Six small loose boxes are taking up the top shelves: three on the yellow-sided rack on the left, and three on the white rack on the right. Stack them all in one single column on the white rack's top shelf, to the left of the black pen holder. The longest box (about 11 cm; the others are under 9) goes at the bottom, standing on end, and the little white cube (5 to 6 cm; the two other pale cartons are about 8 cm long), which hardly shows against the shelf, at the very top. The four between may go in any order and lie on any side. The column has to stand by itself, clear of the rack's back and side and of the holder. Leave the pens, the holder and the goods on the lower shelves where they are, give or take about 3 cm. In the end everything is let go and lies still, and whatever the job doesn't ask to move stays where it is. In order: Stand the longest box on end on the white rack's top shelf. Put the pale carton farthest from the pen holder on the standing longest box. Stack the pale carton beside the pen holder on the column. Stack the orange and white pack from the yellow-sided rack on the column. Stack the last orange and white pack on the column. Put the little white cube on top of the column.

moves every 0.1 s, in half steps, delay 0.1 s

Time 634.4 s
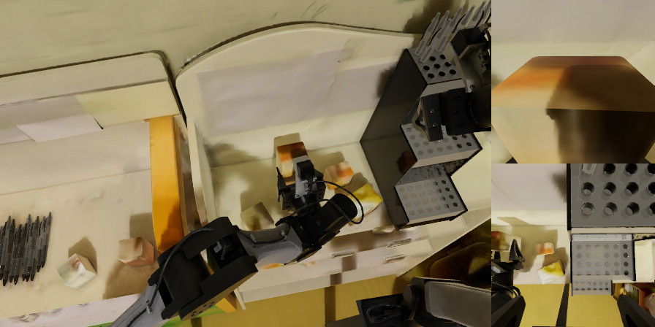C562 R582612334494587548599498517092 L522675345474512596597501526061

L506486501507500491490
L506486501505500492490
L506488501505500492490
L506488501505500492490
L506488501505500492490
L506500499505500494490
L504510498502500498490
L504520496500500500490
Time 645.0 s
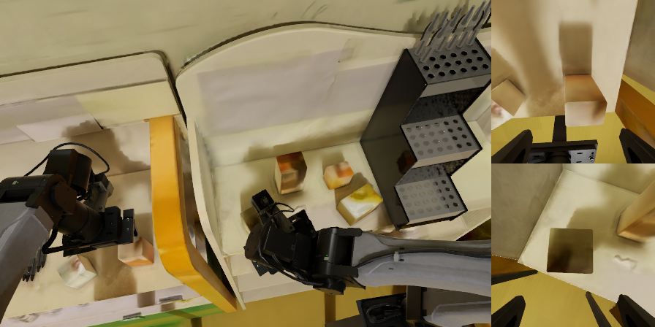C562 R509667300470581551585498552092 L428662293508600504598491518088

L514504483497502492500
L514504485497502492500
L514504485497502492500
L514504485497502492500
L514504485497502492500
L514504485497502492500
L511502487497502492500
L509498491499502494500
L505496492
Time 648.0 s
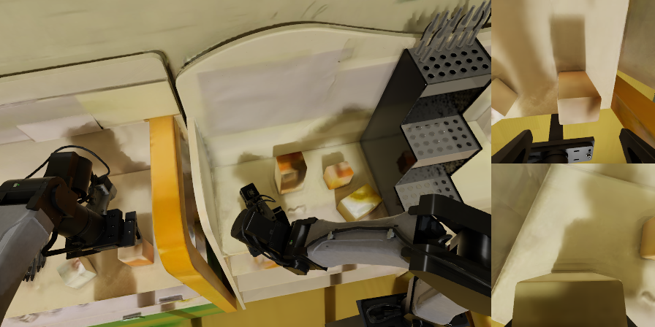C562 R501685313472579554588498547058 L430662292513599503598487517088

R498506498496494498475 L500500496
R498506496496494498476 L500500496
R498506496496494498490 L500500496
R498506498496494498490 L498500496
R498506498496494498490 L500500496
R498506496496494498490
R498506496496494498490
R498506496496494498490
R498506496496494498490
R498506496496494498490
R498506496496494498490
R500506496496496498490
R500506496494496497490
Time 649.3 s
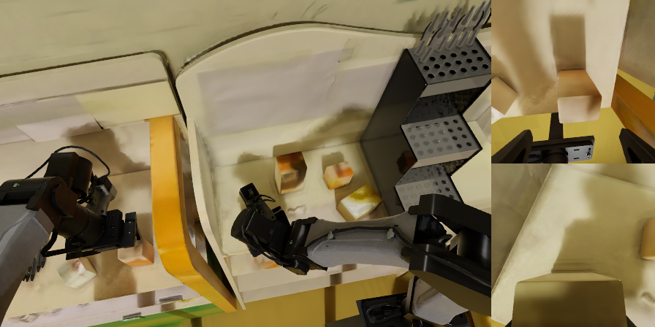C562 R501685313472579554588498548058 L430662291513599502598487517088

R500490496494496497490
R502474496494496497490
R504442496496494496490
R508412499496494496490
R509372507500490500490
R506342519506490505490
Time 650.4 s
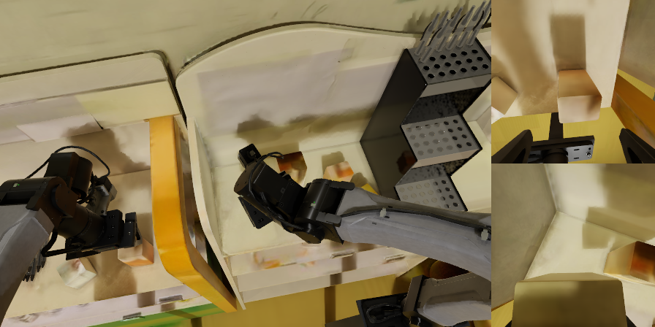C562 R503655321470578554586498551058 L430662291513599502598487517088

R572412564496498498490
R573424566496500500490
R566434561498498502490
R551452550498494504490
R540462542498494504490
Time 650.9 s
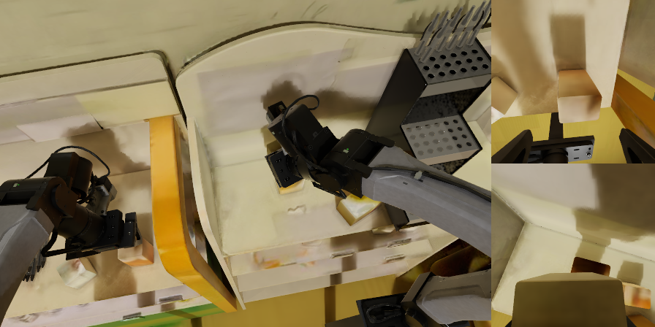C562 R520647337477582552589496545058 L430662291513599502598487517088

R518476534501492506490
R501488528503492508490
R488496521505492511490
R480498520507492511490
R480494514507494511490
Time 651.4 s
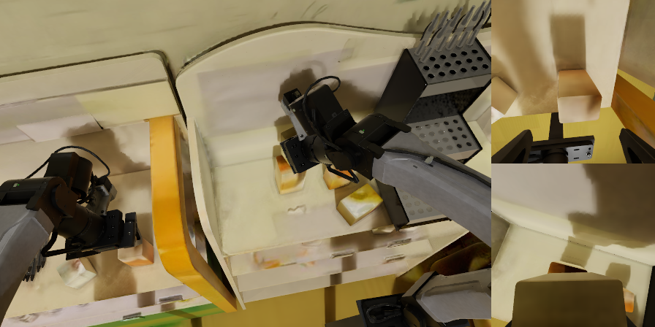C562 R524648342477583551589496546058 L430662291513599502598487517088

R483488512507496509490
R485484510507496509490
R487484509507496509490
R487484507505496509490
R489484507505498509490
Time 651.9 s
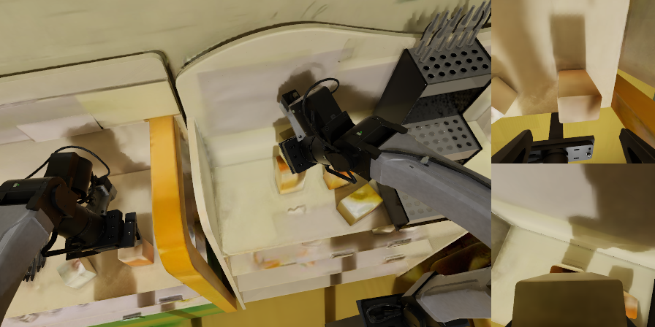C562 R523649343476582552588497547058 L430662291513599502598487517088

R489482507505498509490
R489482507505498507490
R489482507505498507490
R489482507505498507490
R489482507505498509490
R487482507505496509490
R489482505505498507490
R491484505503498506490
R491484505503498506490
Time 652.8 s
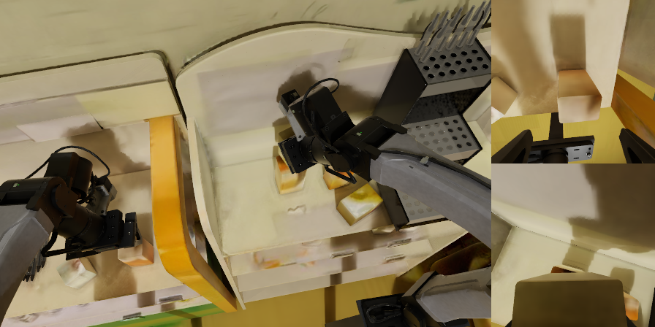C562 R523649343475582552588497547058 L430662291513599502598487517088

R491484505503498506490
R493484505505498507490
R493484505505498507490
R493484505506498505490
R493484505504498504490
R494486503504498504490
R494484503503498506490
R494484503504498504490
R494484503504498504490
R493484505504498504490
R495494506504498504490
R495504506504498504490
R497514506504498504490
R498516504504498504490
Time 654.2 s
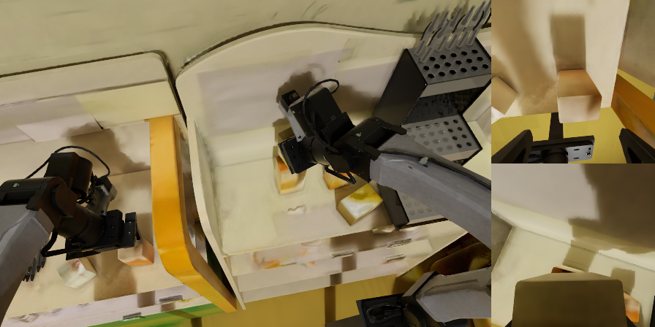C562 R523650343475582552588497547058 L430662291513599502598487517088

R495512508505498507490
R491500509505498507490
R491498509505498507490
R491498509505498507490
R491504507505498507490
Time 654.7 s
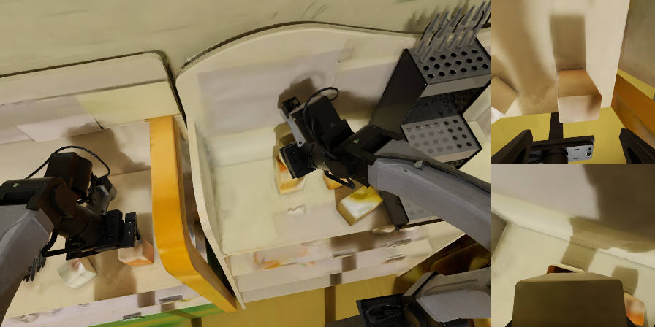C562 R523654343475582552588497547058 L430662291513599502598487517088

R493504507503498506490
R491500507503498506490
R491494509505498507490
R491494507504498504490
R491494505
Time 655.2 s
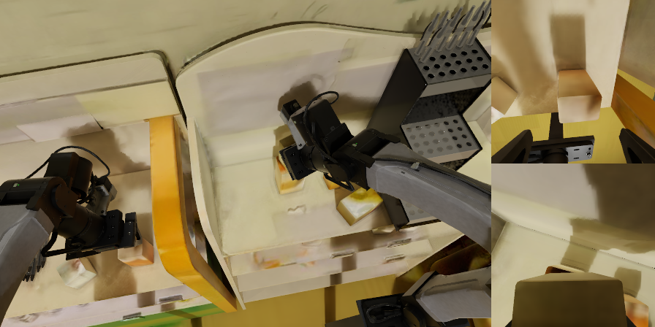C562 R524656343474582552588498547058 L430662291513599502598487517088

R491492505
R491490505
R493490505504498504490
R491490505
R491490505504498504490
R491490505504498504490
R491490505504498504490
R491490505504498504490
R493492505
R496492504
R496494502
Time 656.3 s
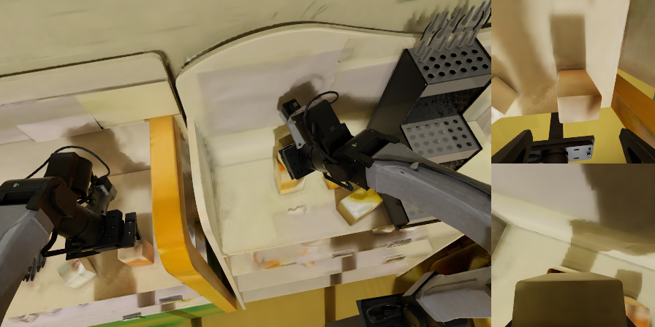C562 R523656344473581553588498547058 L430662291513599502598487517088

R498496502
R498496502
R498496502
R498496500
R500496500
hold
R500496500
R500496500
R500496500
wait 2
R500498502
R500500502
R500500502500500500535
R500500500500500500535
R502502500500500500527
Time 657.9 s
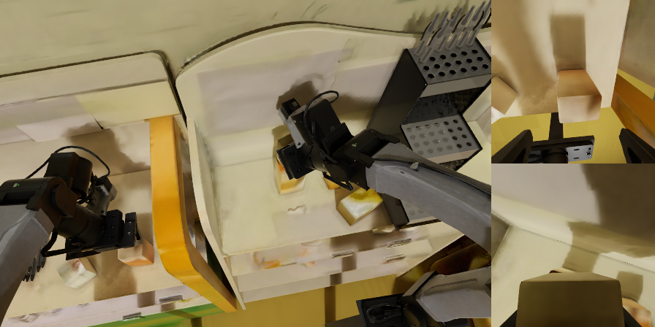C562 R522655344472580553588499548091 L430662291513599502598487517088

hold
R502504498
R502506496
R507492489
R512476479
R522450466
R529424453496502498500
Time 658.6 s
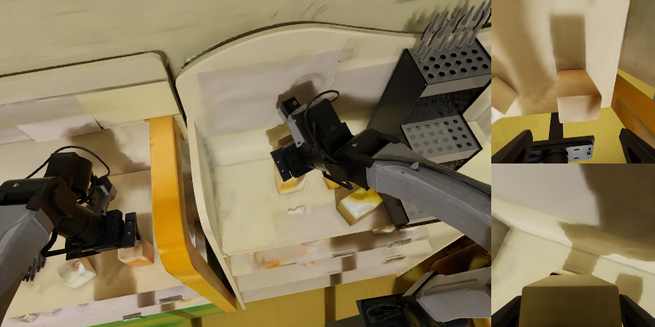C562 R523654344472580554588499548091 L430662291513599502598487517088

R532414445492498495500
R534414443491494493500
R537446438481484488500
R541476432476476483500
R544498426468464478500
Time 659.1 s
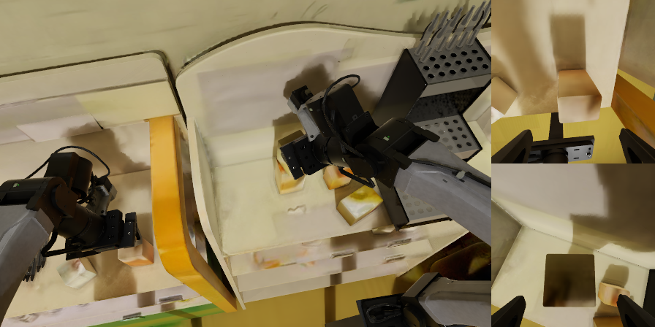C562 R527641337470581550585499552091 L430662291513599502598487517088

R548506425467456474500
R549508421465448472500
R547512419463442470500
R547520417463438468500
R547528417462436464500
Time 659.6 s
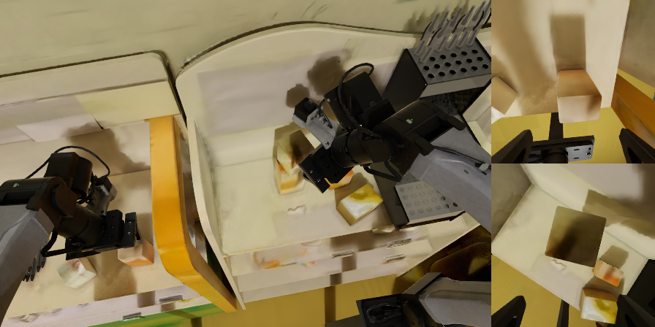C562 R534642329472591529568497574091 L430662291513599502598487517088

R547534417462436462500
R549530419464436460500
R550526423466438460500
R552524427470438459500
R553522433475438455500
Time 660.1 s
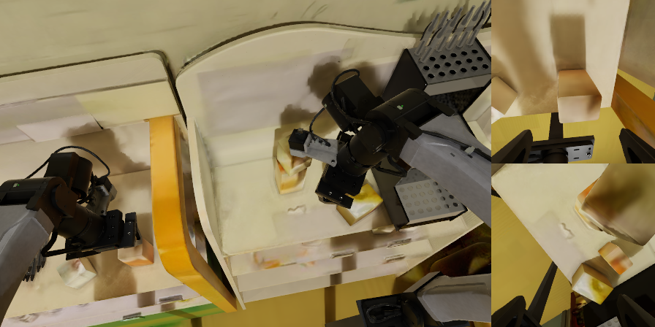C562 R540648320485599507536499593091 L430662291513599502598487517088

R557522438477438451500
R557524440479438450500
R560524444481438448500
R562528448486440444500
R566534451486440440500
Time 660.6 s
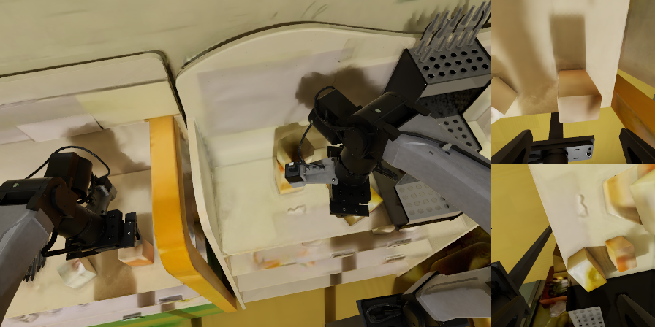C562 R544652315504600504500496600091 L430662291513599502598487517088

R565538459490442439500
R566536469493442437500
R560532482498446441500
R553532494502450446500
R546532505505456452500
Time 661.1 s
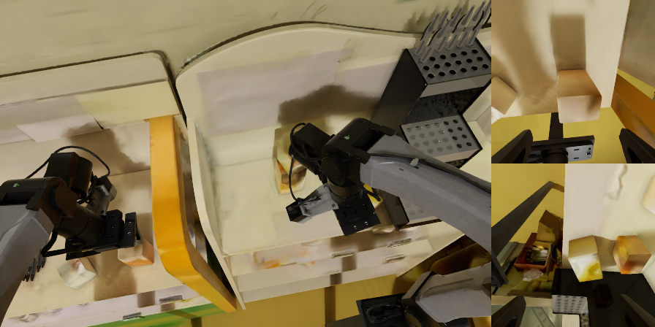C562 R549660311528595511466499594091 L430662291513599502598487517088

R539532512509460455500
R534536520510466463500
R529540525511472469500
R527536525509480477500
R524532521506486481500
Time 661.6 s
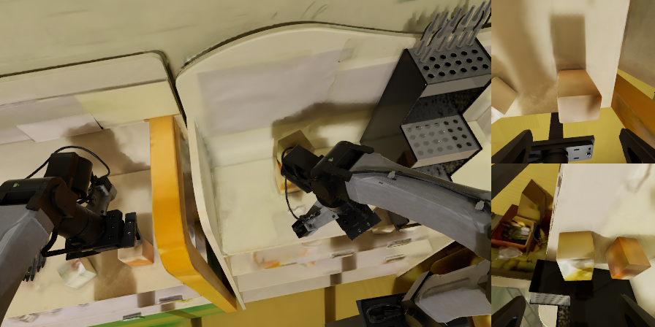C562 R552668316537589525449497586091 L430662291513599502598487517088

R521518510502490482500
R524510501500494484500
R527502495496498483500
R531502489494498481500
R534500487494500481500
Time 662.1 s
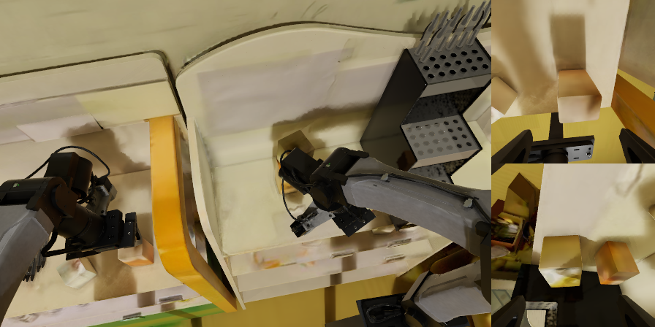C562 R550671319536589530446493584091 L430662291513599502598487517088

R532500485494498481500
R532500485492500481500
R534500484492500481500
R534500484492500481500
R534500484492500481500
R534500484492500481500
R534500484492500481500
R532502483492500481500
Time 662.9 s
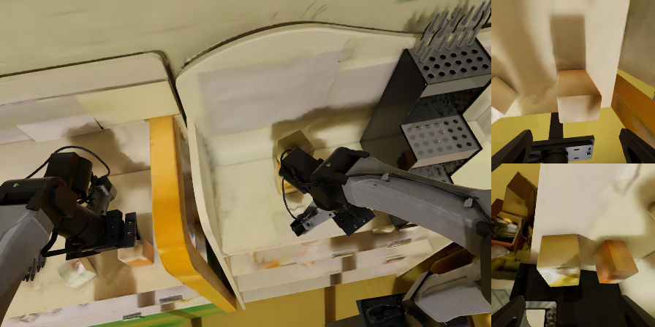C562 R551670319536588531446493584091 L430662291513599502598487517088

R530502481492500483500
R524500482491500487500
R520498484493500489500
R518496486493500491500
R518496486493500491500
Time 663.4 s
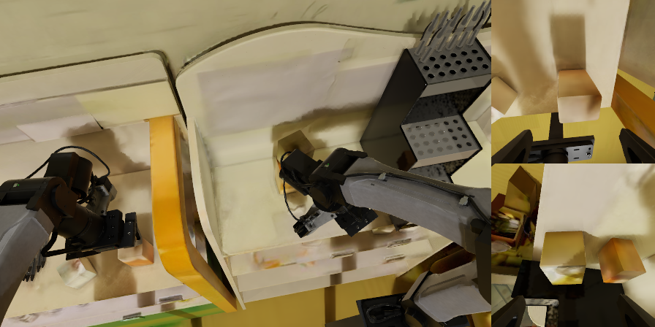C562 R552671319539587530446495584091 L430662291513599502598487517088

R516498486493500491500
R516498486493500491500
R516498486493500491500
R516496486493500491500
R516496486493500491500
R513496487495500493500
R511498489495500493500
R509498491496500496500
R509498491496500496500
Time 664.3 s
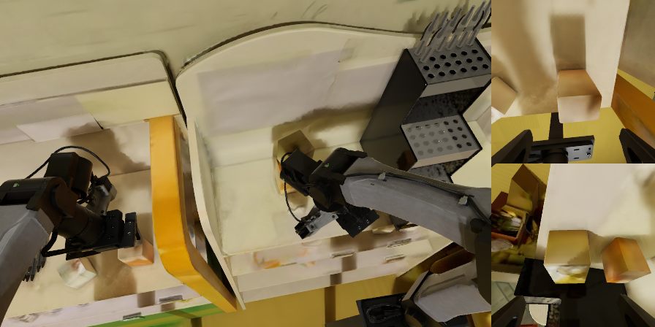C562 R553671318541587529446497584091 L430662291513599502598487517088

R515510496496500496500
R520522500
R529540511
R526552523
R521556530504496502500
R513554534508496505500
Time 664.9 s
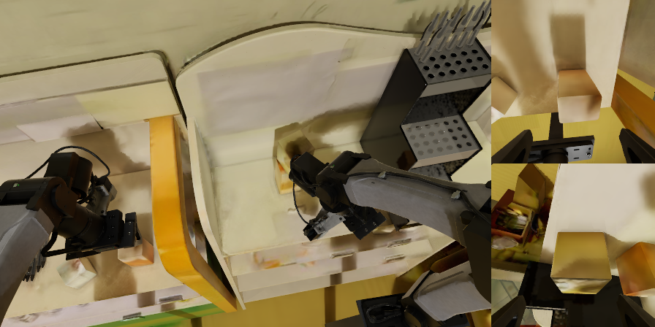C562 R560679318545586524448503585091 L430662291513599502598487517088

R505546533509494507500
R501538532509494507500
R497528528507496507500
R495520526508496505500
R494510517506496503500
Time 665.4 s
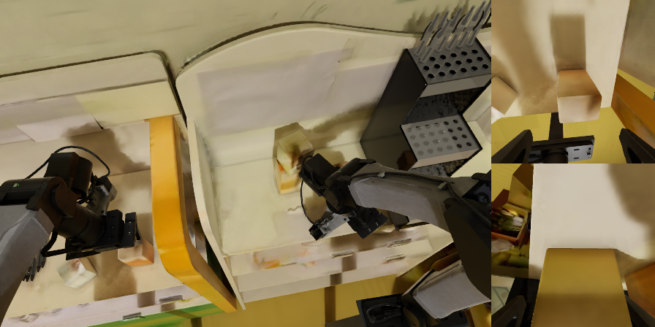C562 R563686322543586527447500585091 L430662291513599502598487517088

R497506508
R500502504500498500460
R500500500500498500460
R500500502500500500460
R500500500500500500478
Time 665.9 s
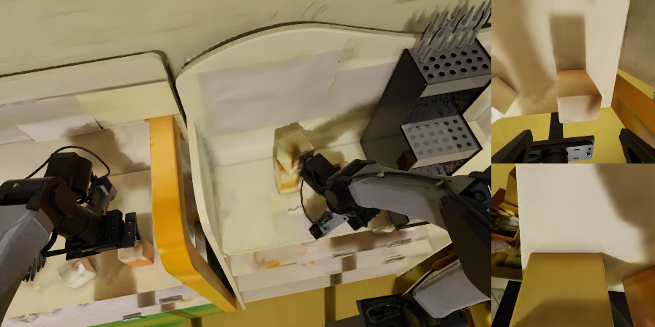C562 R563687322543586528446500584051 L430662291513599502598487517088

R500500500500500500482
R500500500500500500482
R500482500500500500483
R500466498
R497438490496504504490
R494412483493508507490
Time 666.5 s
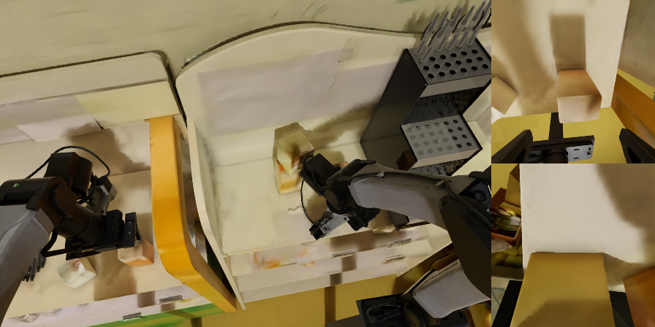C562 R564686321544586526446503584048 L430662291513599502598487517088

R480396476490518521490
R476396461485528531490
R475406447478538538490
R476412439473544541490
R472414443473548545490
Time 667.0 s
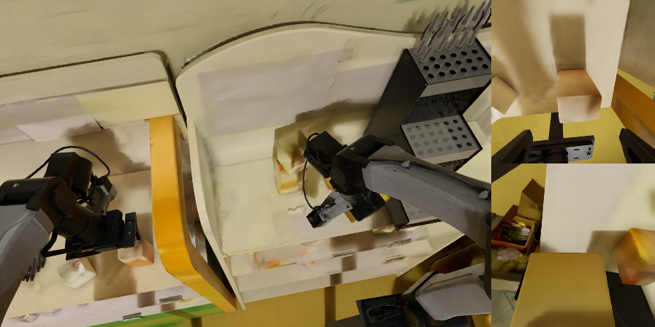C562 R560669319533593515458500591048 L430662291513599502598487517088

R469412448477550550490
R466410456480550552490
R462408462484550555490
R457406469488550557490
R454404477490550557490
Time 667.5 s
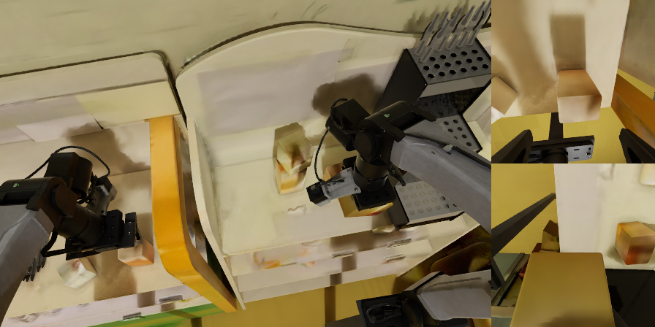C562 R556656316509600500486501599048 L430662291513599502598487517088

R451402485494550558490
R449398491498550558490
R446396498502550561490
R445394504506550561490
R442390512510550561490
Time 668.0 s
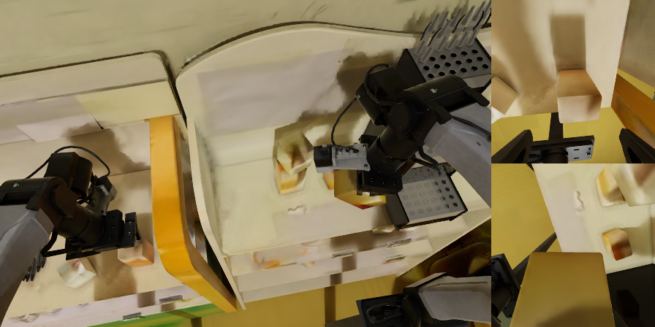C562 R552644318484599501513501599048 L430662291513599502598487517088

R438388519514550562490
R432388531519548564490
R429388543525548565490
R423388562535546566490
R416388573541546567490
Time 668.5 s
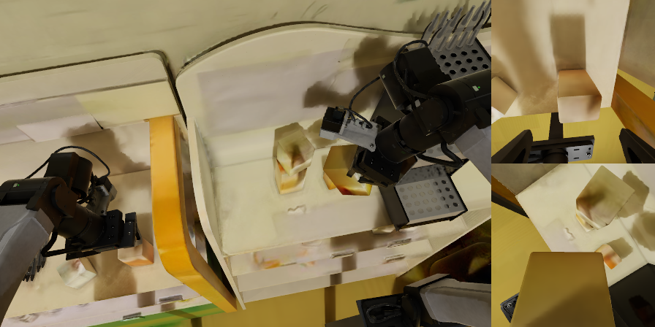C562 R545631322462591515542502591048 L430662291513599502598487517088

R411398579545542565490
R405410578545538565490
R411422579546534559490
R421424582548532555490
R432426573547528549490
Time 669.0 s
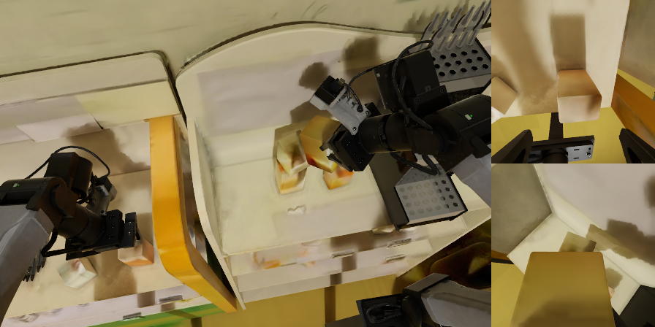C562 R534627333449576540563501578048 L430662291513599502598487517088

R441424566547522545490
R452428553544516541490
R459432544540512536490
R466432533537508532490
R469430523533504530490
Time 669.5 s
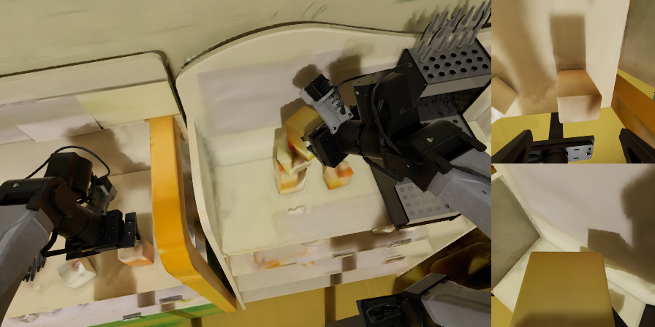C562 R528632341448566555572500569048 L430662291513599502598487517088

R474424517531500527490
R476420514529500525490
R477418510528498523490
R477420508526498523490
R477422506524498523490
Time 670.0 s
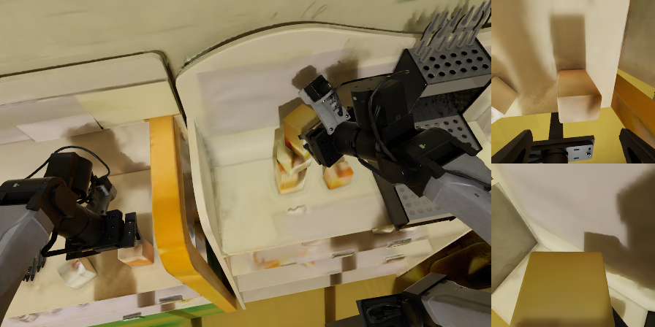C562 R527632342447562558574499568048 L430662291513599502598487517088

R477424506524496523490
R477424506524496521490
R477424506524496521490
R479424506524496521490
R479424506524496521490
R479424506524496521490
R479424506524498521490
R479424506524498521490
R481430506522498518490
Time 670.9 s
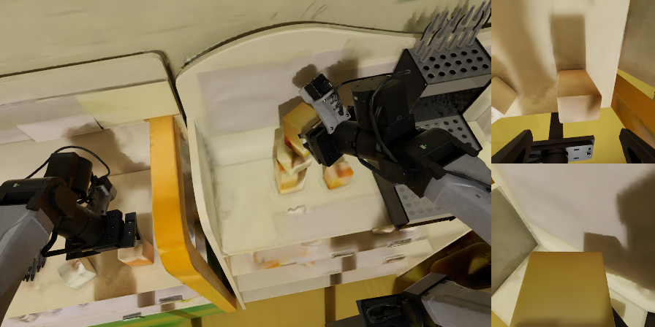C562 R526630342446560559574499568048 L430662291513599502598487517088

R481440508520498518490
R481444508518498516490
R483444508518498516490
R483446506516498516490
R483446506516498516490
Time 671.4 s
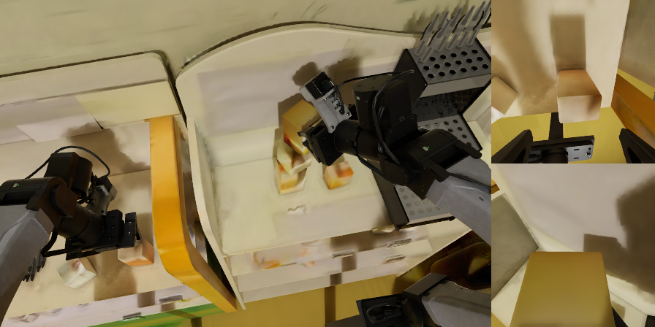C562 R526629342446559560574500567048 L430662291513599502598487517088

R483446506516498516490
R483446506516498516490
R483446506516498516490
R483446506517498514490
R483446506519498514490
R485448506517498514490
R487450509517498514490
R489454507515498512490
R489456507515498512490
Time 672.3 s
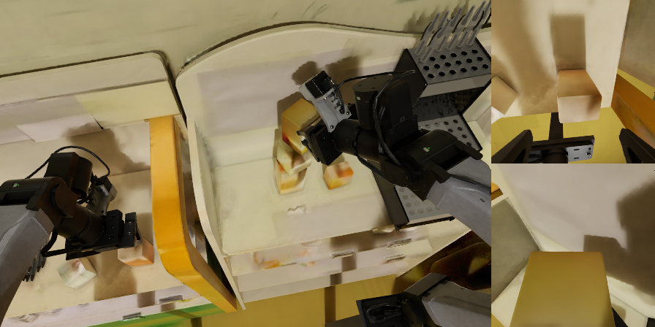C562 R526628342445557561574499568048 L430662291513599502598487517088

R489456507515498512490
R489456507515498512490
R487468507513498511490
R485478506511498511490
R485488504511498509490
R485494504509498509490
R483492504509498509490
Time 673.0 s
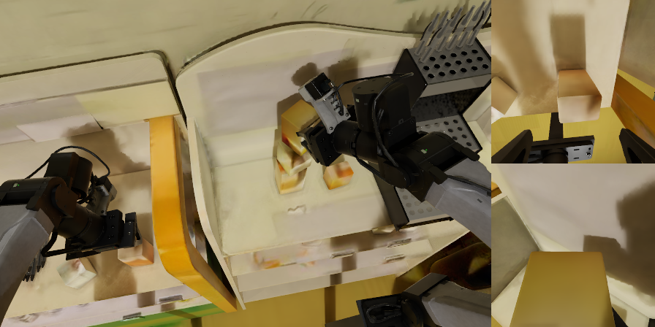C562 R525630342445558560574500568048 L430662291513599502598487517088

R485482506511498509490
R485480508511498509490
R485484508511500509490
R487486509511500509490
R487488509511500509490
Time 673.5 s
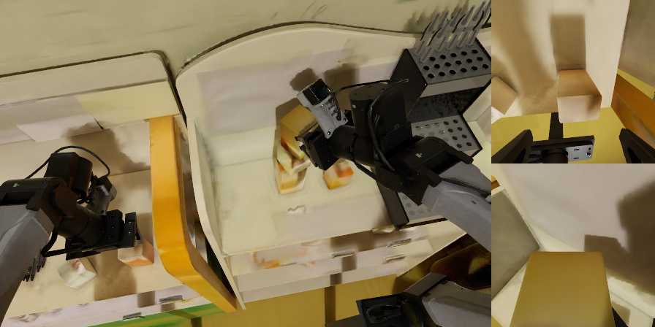C562 R525633341444558560573500568048 L430662291513599502598487517088

R487484509511498509490
R487482509511498509490
R489480507509498509490
R489480507509500509490
R491480507509500507490
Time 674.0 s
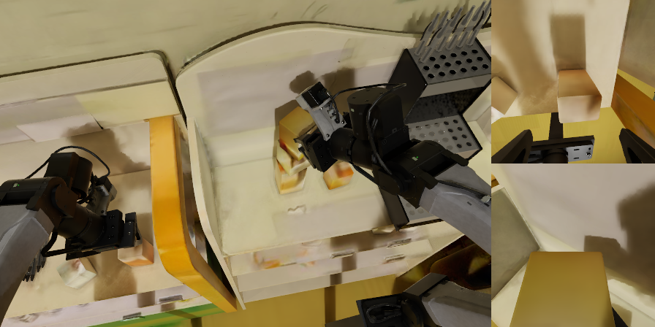C562 R524634342444557560573500568048 L430662291513599502598487517088

R491480507509500507490
R489478505509498507490
R489478505509498507490
R489480505509498507490
R489480505509498507490
R489480505509498507490
R489478505509498507490
R489478505509498507490
R491480505507498507490
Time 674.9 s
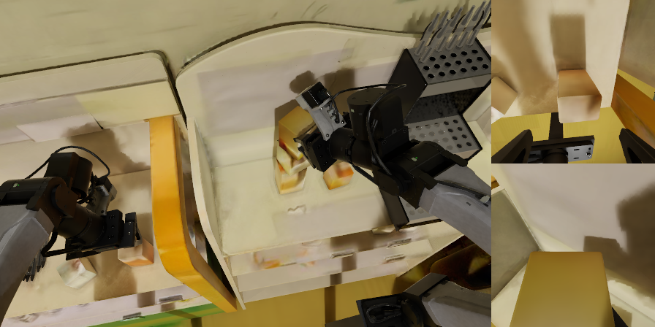C562 R524634342444556561573500568048 L430662291513599502598487517088

R492482503507500507490
R494482503507500507490
R493482505507500507490
R494482503505500507490
R494480503505500507490
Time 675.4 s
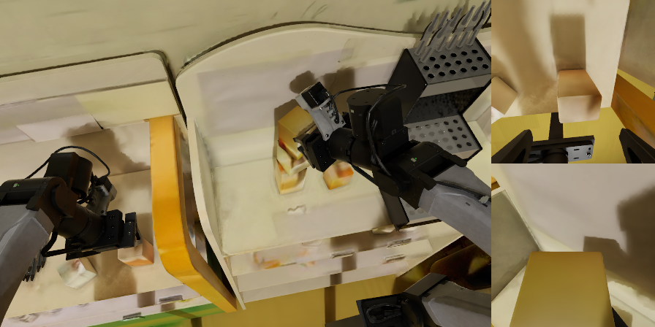C562 R524634342443556561573500568048 L430662291513599502598487517088

R494480503506500505490
R494480503506500505490
R494480503506498505490
R494480503506498505490
R494480503506498505490
R494480503506500505490
R494480503506500505490
R494480503506500505490 L502514500
R494480503506498505490 L504528502
R494480503506498505490 L508552505502502500500
R494482503506498505490 L511566511
R496482504506500505490 L512570517506502501500
R495480506506500505490 L509566525508500501500
R496482504506500505490 L507560527508498501500
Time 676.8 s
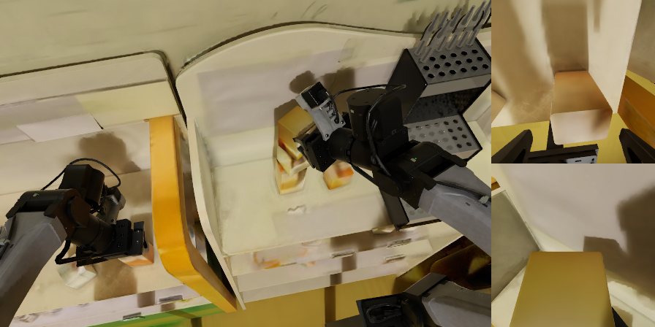C562 R524634342443556561573500568048 L432673290513599500598487515088

R496482504506500505490 L505552525508498501500
R496480504506500505490 L504540523506498501500
R496482504506500505490 L504532519
R494480503506500505490 L503522512
R494480503506500505490 L502518504
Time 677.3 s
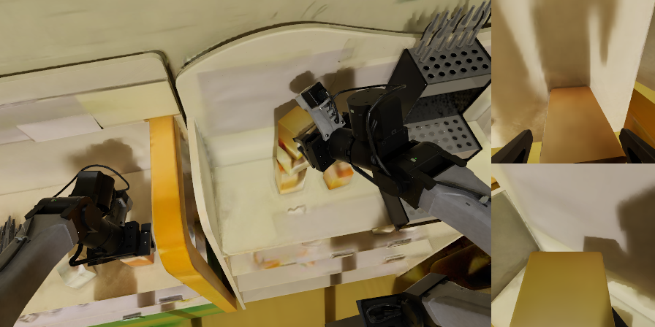C562 R524634342443556561573500568048 L433679292513599503598487515088

R494482503506500505540 L502514500498498500460
R496480504506500505540 L502512496496498500460
R496482504506500505532 L502510498496500500460
R496482504506500505506 L502510498496500500472
R496482504506500505500 L502510498496500500474
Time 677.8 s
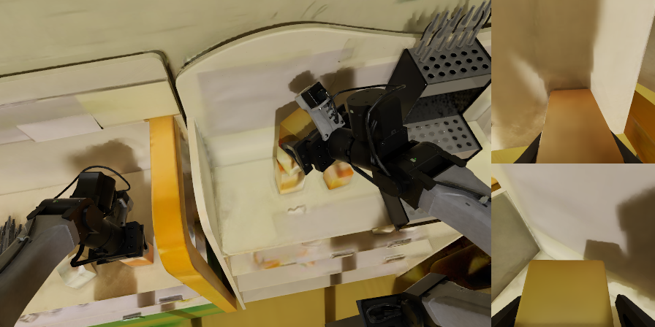C562 R524634342443555561573500568089 L432680292512599503598487515052

R496484504506500505500 L502510498496500500474
R496484504506500505500 L502510498496500500474
R496484502504500504500 L502510498
R498486502 L502510498
R498486502 L502510498
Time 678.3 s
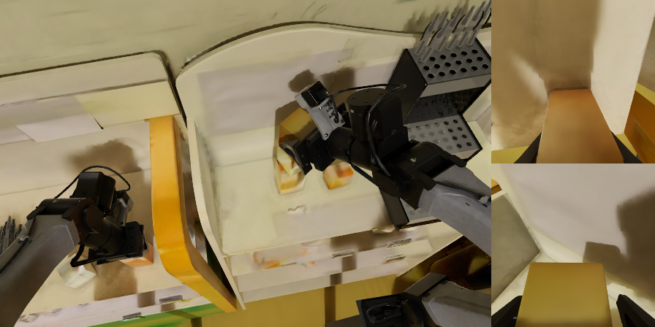C562 R523633342443554561573500568091 L432680292512599503598487515052

R498486502 L502510498
R498486502 L502510498
R498486502 L502510498
R498486502 L502510498
R498488502 L502510498
R498488502 L502510498
R498490502 L502510498
R498492502 L502510498
R498492502 L502510498
